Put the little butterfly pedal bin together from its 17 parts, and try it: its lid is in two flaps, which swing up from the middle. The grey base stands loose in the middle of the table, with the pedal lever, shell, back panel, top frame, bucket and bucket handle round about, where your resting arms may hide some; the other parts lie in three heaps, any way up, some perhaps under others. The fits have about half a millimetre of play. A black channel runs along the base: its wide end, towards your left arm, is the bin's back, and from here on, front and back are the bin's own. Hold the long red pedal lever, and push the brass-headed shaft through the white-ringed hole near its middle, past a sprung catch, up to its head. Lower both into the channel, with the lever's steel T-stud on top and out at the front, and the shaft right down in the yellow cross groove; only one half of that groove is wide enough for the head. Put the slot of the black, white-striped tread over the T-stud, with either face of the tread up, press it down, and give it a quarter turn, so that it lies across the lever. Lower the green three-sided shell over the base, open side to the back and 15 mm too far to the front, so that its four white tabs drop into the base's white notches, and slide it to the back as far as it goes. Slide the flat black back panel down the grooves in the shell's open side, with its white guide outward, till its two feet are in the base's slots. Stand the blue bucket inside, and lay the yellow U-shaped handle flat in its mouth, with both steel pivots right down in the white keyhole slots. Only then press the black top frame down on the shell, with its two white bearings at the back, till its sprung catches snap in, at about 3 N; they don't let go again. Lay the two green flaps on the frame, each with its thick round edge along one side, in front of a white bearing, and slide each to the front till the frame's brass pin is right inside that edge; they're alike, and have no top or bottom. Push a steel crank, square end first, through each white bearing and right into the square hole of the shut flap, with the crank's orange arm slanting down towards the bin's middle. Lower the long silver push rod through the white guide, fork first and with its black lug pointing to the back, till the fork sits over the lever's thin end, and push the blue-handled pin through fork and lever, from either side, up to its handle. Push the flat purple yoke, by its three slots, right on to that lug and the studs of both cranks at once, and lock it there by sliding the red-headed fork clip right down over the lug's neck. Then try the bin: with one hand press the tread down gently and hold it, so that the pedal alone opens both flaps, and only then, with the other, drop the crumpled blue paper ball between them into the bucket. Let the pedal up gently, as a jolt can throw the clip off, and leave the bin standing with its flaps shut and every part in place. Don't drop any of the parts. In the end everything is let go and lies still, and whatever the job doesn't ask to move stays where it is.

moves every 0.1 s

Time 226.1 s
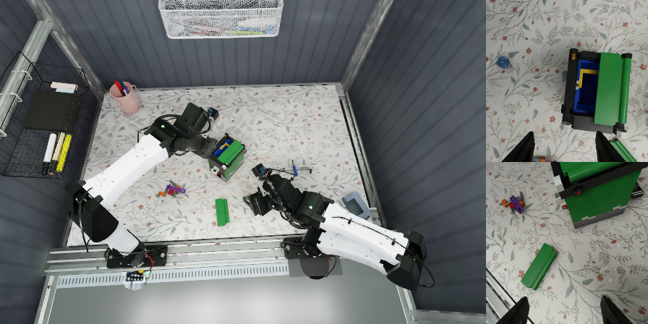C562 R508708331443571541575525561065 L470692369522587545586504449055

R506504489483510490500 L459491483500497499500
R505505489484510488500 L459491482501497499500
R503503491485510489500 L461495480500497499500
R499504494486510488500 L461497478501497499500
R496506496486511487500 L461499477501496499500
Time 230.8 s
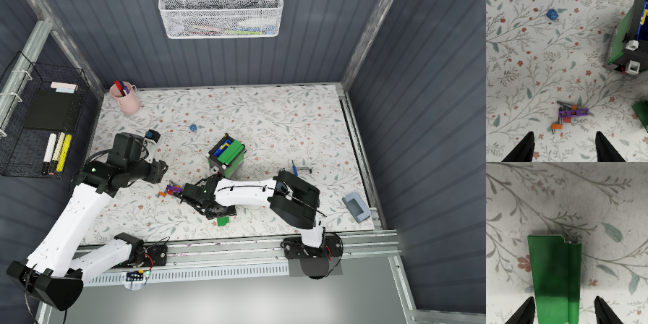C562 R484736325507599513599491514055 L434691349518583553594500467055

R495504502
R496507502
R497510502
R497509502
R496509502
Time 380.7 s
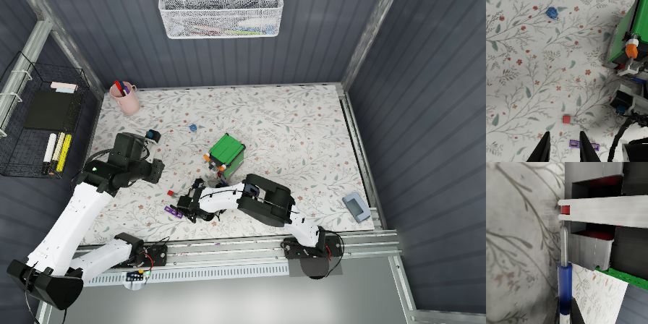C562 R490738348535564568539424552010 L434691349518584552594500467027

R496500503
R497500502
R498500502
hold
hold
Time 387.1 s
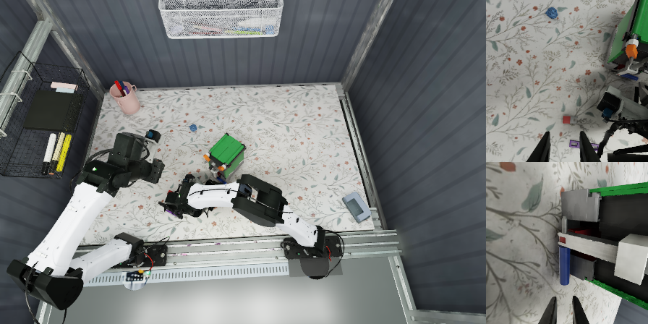C562 R483732349535566566542426552015 L434691349518583552594500467031

R524453484494503519500 L503509497495502502517
R520461485494503518500 L504510496494502503509
R521469485493501519500 L505518493488503505516
R523476484492500519500 L507524489484504506516
R523482484492500517500 L506524488484504506509
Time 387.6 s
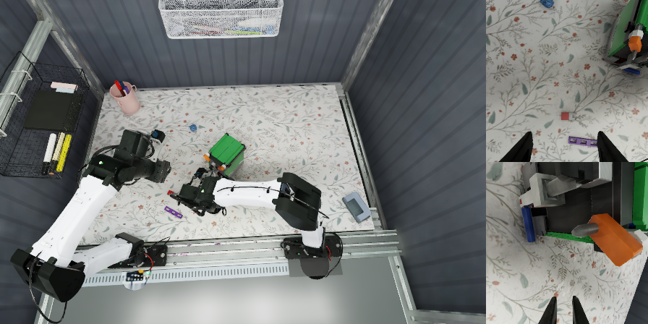C562 R493718344523575561557438555015 L436695349516588544594500465058

R522479483493499521500 L505527483481503507517
R522480481493498524500 L505527480479504508517
R518487484494497519500 L504522482482503507508
R515489484494496521500 L503525479480503508516
R513493483494495523500 L503528476478503509516
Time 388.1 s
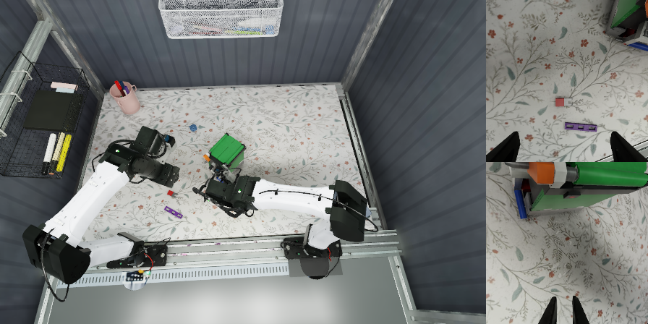C562 R504711339505582557567455559015 L438703345511596526592500462086

R516500481494494525500 L503533473475503511511
R511498482495492529500 L502537470474504512500
R499500486497491530500 L499537467473503512500
R490502490498489530500 L498536465473503513500
R481501494500488529500 L495536462473503513500
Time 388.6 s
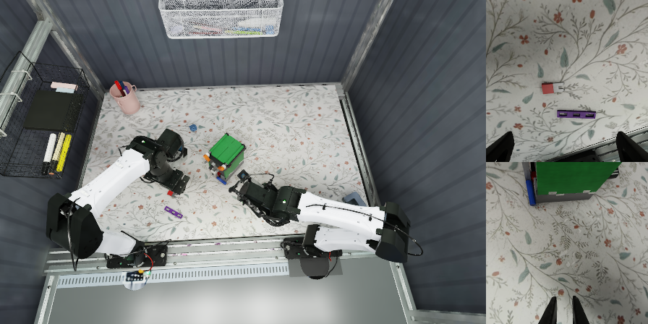C562 R514713334478582553573478564015 L440716340499600499590500457092

R477498497502487530500 L494536460473503514500
R476493498503489524500 L492526465478502511500
R475489500505489523500 L490524463478501512500
R475487500506489522500 L489521463479501511500
R479489501506490521500 L488521462479502512500
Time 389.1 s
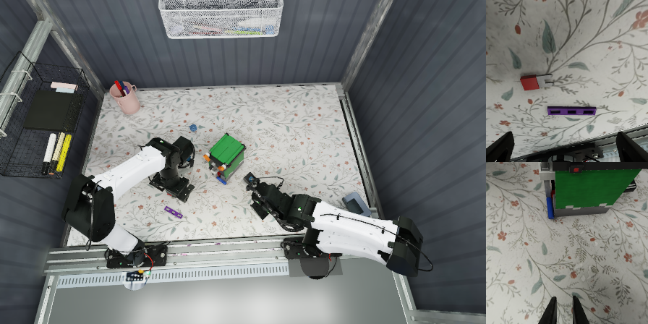C562 R511716334457574552571491570015 L441725334490598482589500455092

R481487500505491518500 L488516466482501510500
R480484500506491518500 L489513469485500509500
R481483500506491518500 L489512472486500508500
R484484499507491517500 L489513472487500508500
R484483499507492517500 L489514474487500507500
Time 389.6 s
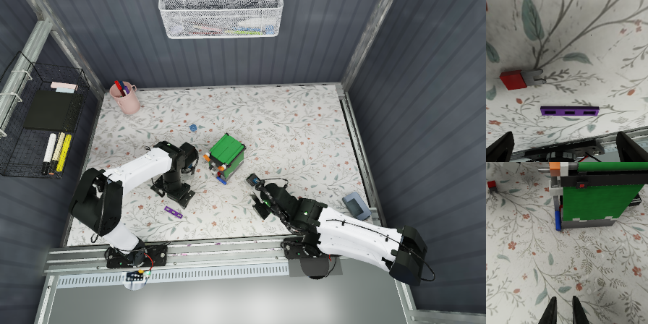C562 R509715334446565553568497573015 L439730330485595474589501454092

R484483499507492515500 L490511476489500506500
R485482499509490518500 L492508479490500505500
R485480500513489521500 L493506480491500505500
R486477498515488523500 L493504480491500505500
R484473497517487523500 L492504480491500505500
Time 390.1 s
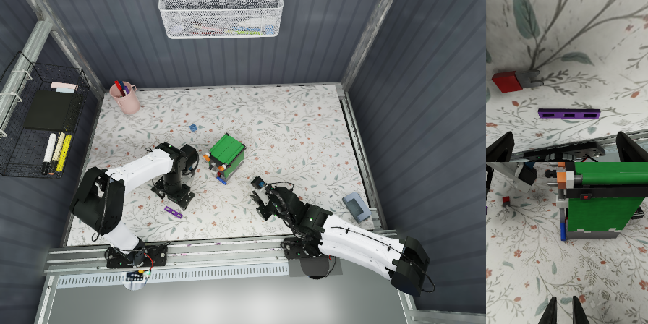C562 R509716334434552554564499577015 L439731329485595473589501454092

R484471497514489519500 L492504480490500505500
R485473497510491514500 L492504480490500505500
R486476497507492511500 L493502482491500505500
R489480497506494509500 L494500486494500504500
R490482497505495508500 L495498491496500502500
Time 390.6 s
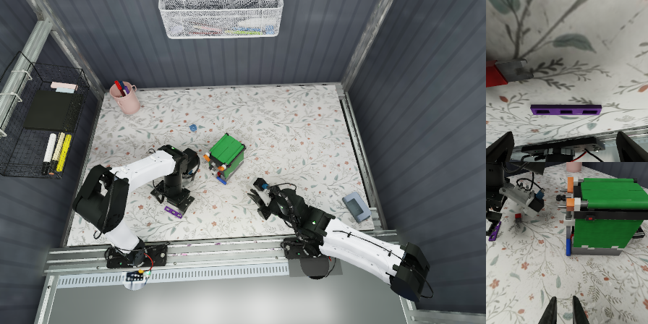C562 R507712334428542555560499580015 L438732325482592467588501453092

R491484497504495508500 L497498495
R493487498503496507500 L498498498
R495490498502497505500
R497494499502498503500
R499498500
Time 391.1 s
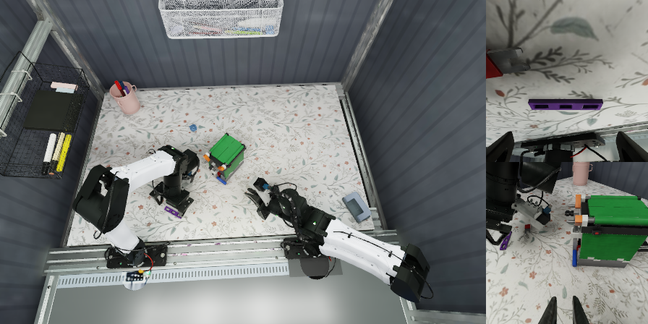C562 R505708334422535552556501583015 L437732324481592465589501454092

hold
R501501500
R501501500
hold
hold
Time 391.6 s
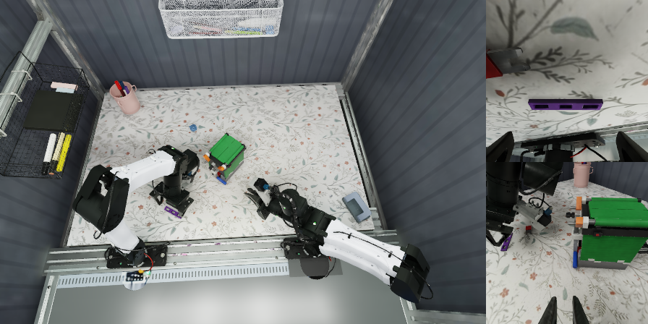C562 R505708333422535552556500583015 L437732324481592465589501454092

hold
R501502501 L500504500
R501501501 L500508500
L500512499
L501514500502501499500
L502512502
L502512503
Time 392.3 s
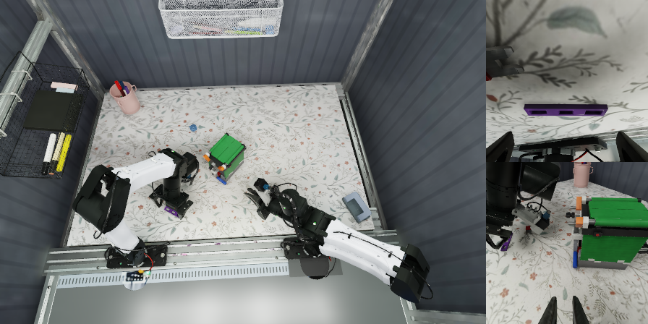C562 R505708333422535552556500583015 L437735322481591464589501454092

L502512503
L501513502
L501512502
L502512503
L502512502
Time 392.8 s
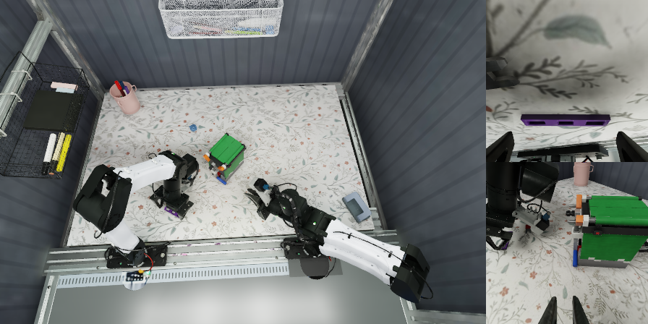C562 R505708333422535552556500583015 L437737322481592465589501454092

L501511502
L501508502
L502506503
L502506503
L501506502
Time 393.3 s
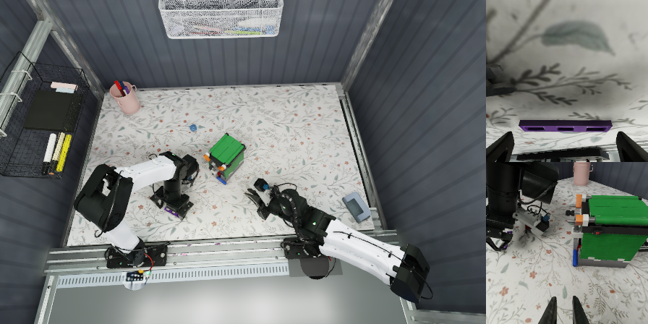C562 R505708333422536552556500583015 L437738322481592465589501454092

L501505502
L501504502
L501503501
hold
hold
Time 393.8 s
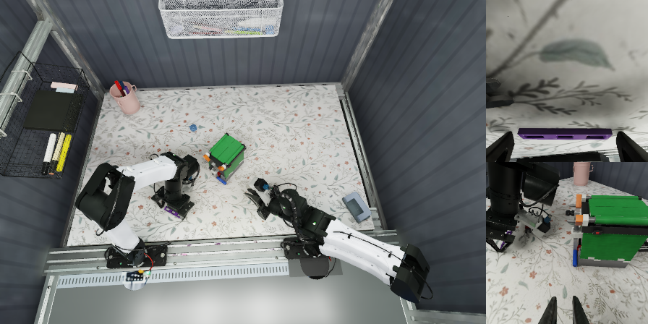C562 R505708333422536552556500583015 L437740323482592466588500453092

hold
hold
L499500500500500501476
L499500500500500501476
L499500500500500501487
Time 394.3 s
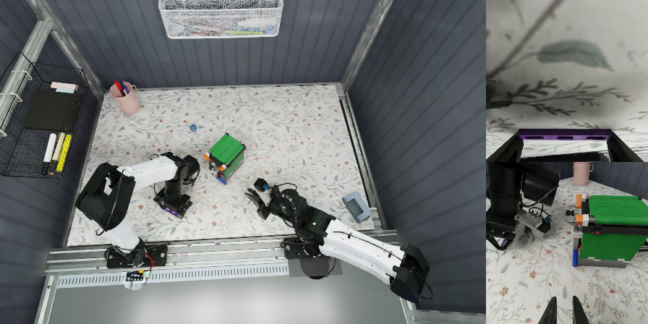C562 R505708333422536552556500583015 L437740323481592466588501453076

L499499499500500500493
L500499499500499500493
L500500499500499500493
L499499499
L499499500
L499500500
L499500499
L499500499500500500504
L500491500500500500490
L500483500
L500477500503500498504
L502472502506501496500
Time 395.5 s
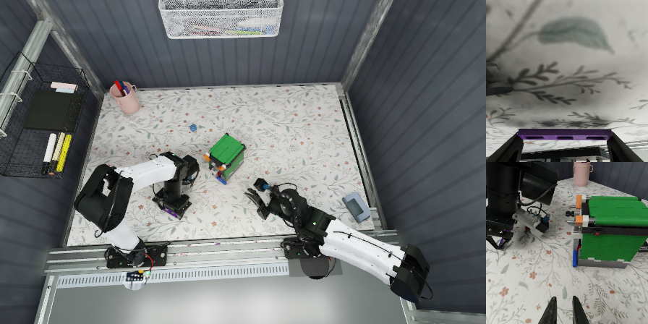C562 R505708333422535552556500583015 L437737322482592466588500453076

L505476504513502492500
L506482504517504490500
L506489503519504489500
L507493507521504488500
L510494512522504486500
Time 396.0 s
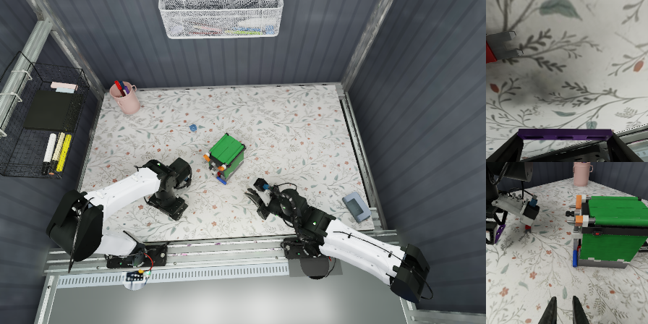C562 R505708333422535552556500583015 L437732320492599485586500450076

L512494515524504485500
L514494517525504485500
L516493519525504484500
L519492522525504484500
L521491525525503483500
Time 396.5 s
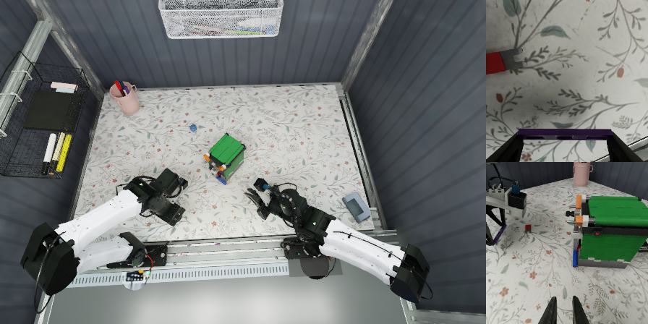C562 R505708333422535552556500583015 L439732321507599510584500446076

L525489528526504483500
L528487532526503482500
L533483537527503482500
L537480541527503481500
L541475544528503480500
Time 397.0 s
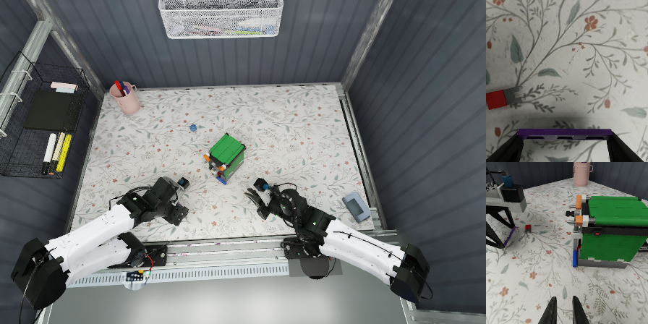C562 R505708333422535552556500583015 L444733326521593530582500443076

L543471546529503479500
L544465546530503478500
L544460545530503478490
L542456543530502477504
L541452540530502477500
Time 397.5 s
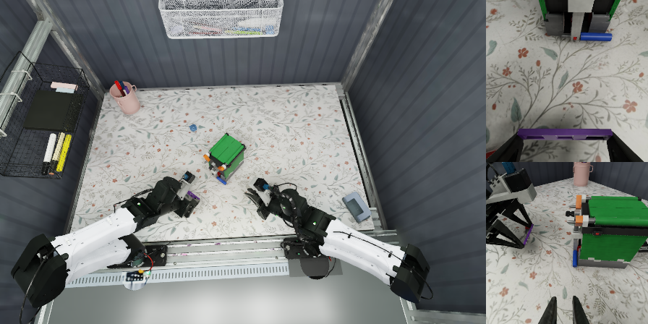C562 R505708333422535552556500583015 L455729338539576552581500441076

L538448536530502476500
L537444534531502476500
L533444531529502477500
L530445527526501479500
L525450524521501483500
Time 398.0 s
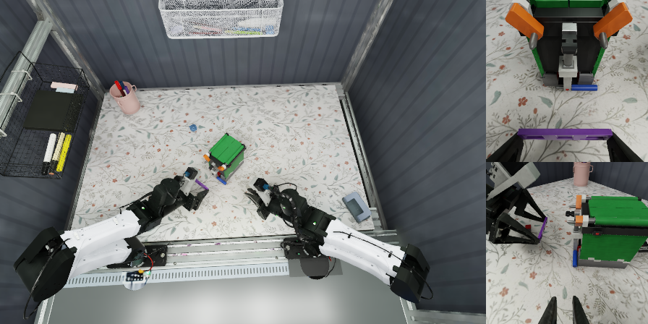C562 R505708333422535552556500583015 L464722345551556566579499439076

L521456522517500486500
L518463520514500489500
L517466519512500491500
L516465518512500491500
L514463517512500491500
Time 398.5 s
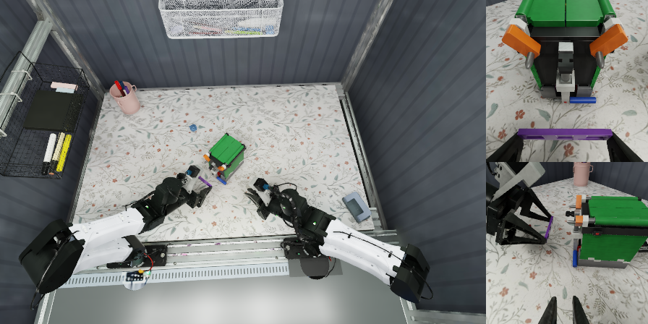C562 R505708333422535552556500583015 L466722347553552567579499439076

L514461517513500491500
L513461516512500491500
L513463515512500491500
L512463515511500491500
L512464514511500491500
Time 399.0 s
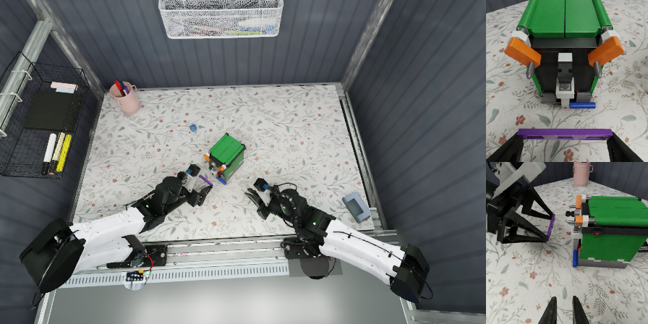C562 R505708333422535552556500583015 L467719349554549568579500438076

L511467513510500492500
L508476509508500494500
L504486505505500496500
L501494502503500498500
L500498501
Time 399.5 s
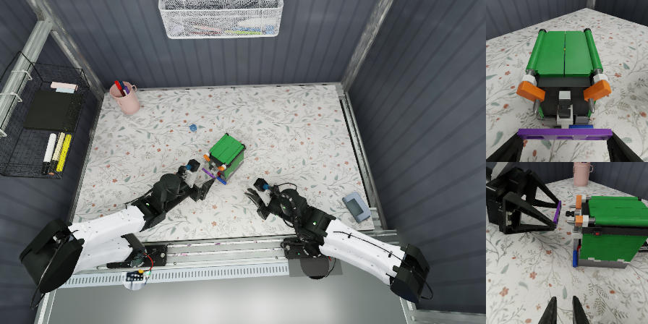C562 R505708333422535552556500583015 L470712352557540572579500438076

hold
L499503499
L499503499
L499504498
L499503498
L499503499
L499503499
L499504499
L499503499
L499503499
L499503499
L499503499
L499503499
L499503499
L501503501
L503503504500499500500
